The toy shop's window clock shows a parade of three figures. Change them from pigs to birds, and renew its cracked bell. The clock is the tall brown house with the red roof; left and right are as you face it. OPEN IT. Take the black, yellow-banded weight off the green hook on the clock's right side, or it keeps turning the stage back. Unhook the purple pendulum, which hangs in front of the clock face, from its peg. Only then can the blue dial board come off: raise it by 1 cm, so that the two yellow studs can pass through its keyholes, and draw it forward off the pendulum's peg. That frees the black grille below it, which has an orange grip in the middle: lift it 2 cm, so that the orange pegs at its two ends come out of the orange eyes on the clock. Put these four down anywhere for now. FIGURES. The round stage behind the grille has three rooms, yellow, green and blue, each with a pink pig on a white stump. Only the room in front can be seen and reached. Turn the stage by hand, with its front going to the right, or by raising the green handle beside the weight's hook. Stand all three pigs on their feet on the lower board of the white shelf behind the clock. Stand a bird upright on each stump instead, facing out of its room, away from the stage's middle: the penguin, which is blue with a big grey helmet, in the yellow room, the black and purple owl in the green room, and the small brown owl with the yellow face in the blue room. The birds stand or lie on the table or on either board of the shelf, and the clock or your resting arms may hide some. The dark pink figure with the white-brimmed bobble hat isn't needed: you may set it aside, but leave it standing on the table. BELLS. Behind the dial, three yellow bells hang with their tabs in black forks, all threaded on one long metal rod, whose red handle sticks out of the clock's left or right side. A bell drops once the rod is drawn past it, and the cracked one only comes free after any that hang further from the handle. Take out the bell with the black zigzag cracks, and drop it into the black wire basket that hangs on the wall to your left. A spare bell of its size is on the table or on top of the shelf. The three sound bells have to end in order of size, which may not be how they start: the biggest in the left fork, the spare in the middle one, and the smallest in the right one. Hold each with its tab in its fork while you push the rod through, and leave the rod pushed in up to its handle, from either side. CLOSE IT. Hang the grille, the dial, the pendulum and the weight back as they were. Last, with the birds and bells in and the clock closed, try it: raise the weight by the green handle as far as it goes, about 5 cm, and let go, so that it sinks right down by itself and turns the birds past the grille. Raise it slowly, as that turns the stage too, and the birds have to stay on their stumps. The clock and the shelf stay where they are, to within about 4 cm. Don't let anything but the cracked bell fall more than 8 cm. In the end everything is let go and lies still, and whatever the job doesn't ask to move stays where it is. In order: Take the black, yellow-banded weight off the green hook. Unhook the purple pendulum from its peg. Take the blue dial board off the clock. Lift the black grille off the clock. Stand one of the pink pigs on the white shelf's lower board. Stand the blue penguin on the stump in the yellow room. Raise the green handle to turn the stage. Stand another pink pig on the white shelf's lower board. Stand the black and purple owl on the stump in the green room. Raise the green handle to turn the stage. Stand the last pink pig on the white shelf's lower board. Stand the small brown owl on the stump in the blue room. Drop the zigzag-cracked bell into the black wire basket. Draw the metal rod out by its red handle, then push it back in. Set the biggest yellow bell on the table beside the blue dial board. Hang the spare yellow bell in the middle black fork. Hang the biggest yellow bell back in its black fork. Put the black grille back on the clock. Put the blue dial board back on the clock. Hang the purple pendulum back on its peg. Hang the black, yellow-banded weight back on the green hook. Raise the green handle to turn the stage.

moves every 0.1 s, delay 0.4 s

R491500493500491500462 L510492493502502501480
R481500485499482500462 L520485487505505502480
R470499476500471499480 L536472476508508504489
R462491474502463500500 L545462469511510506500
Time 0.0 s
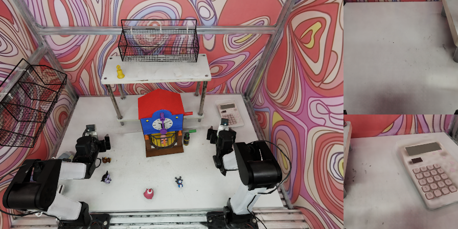C551 R566701387517532593599497483086 L406703377485541590599506513086

R455489473502458500500 L549457465513510507500
R450490471502455500500 L547459463512509508500
R446495466501452499500 L545466462510507509500
R445500461499451499500 L543470462508505510500
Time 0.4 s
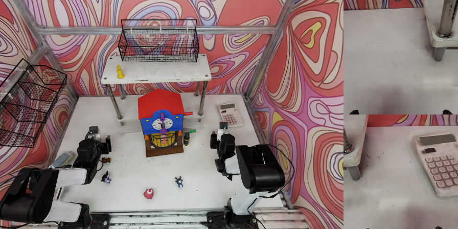C551 R562703382502536593600498498049 L414697372492536593600507506066

R445502458498450499500 L544477466507500508500
R444501455498449500500 L545479471506496507500
R449502471499460501500 L549478479507490502500
R453503486500471502500 L552473485509486496500
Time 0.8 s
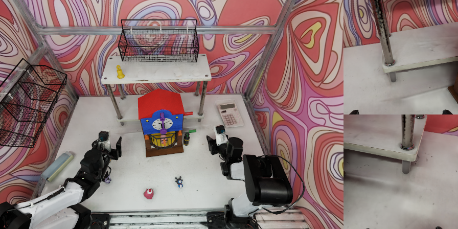C551 R551700375466534588593498537049 L436680360509518598599510489066

R468504494500482502500 L554472489510482490500
R481502496500489501500 L554472491510479484500
R493495499502495501500 L554468491510479480500
R496492501503496501500 L555471490509479479500
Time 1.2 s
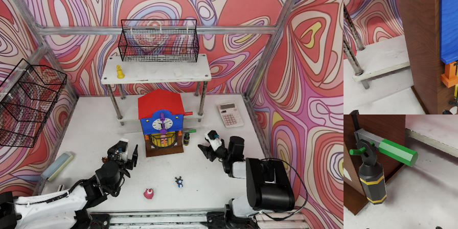C551 R537701366434535566570498571049 L457676349515514598596519482066

R497493501502497501500 L544478491507482482500
R497493501502497501500 L535484492505485485500
R497495500 L514490495503489490500
R498498499 L503493497502492494500
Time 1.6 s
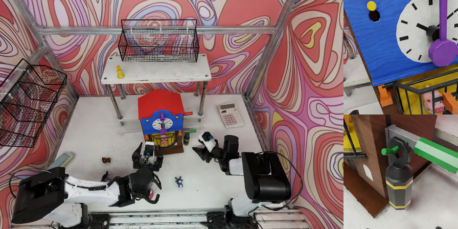C551 R531704364427536558563500578049 L481671346505505600599514495066

L497496498501495497500
L498498499501497499500
hold
L502501499
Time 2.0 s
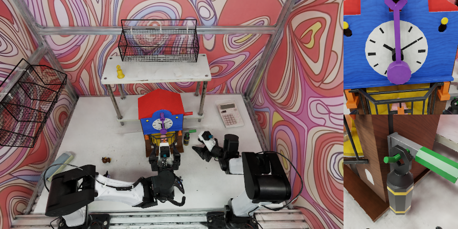C551 R531702365426535557561499579049 L493667344493500600600501507066

L502501499
L502500499
L502499499
hold
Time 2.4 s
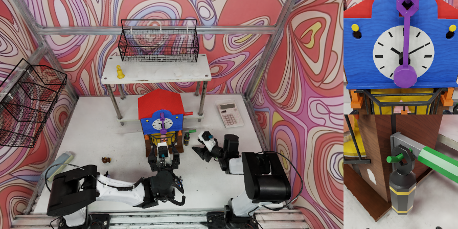C551 R531702364425535557560500580049 L492666343490499600599498510066

hold
hold
hold
R491504508
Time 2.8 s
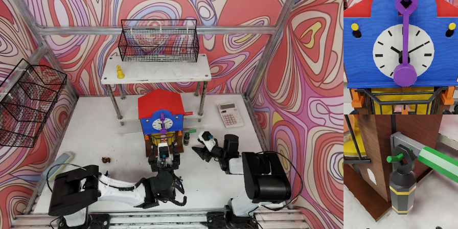C551 R531702364425535557560500580049 L492666343490499599599499510066

R481509515501500500500
R476512519
R478514521
R483510522501504501500
R484507523502505501500
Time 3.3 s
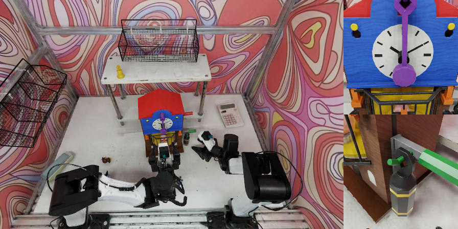C551 R529702365425534556559499580049 L492666343490499599599499510066

R490506517501505501500
R496504510500504501500
R501503506500504500500
R502504504499504500500
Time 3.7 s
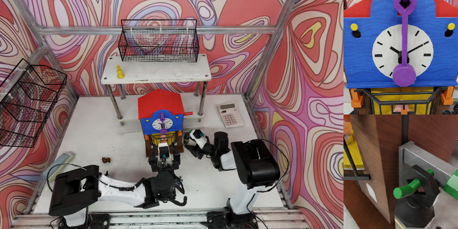C551 R521706370423534554557499582049 L492666343490499599599499510066

R502505504499503500500
R502505503499503500500
R501505502
R501504501
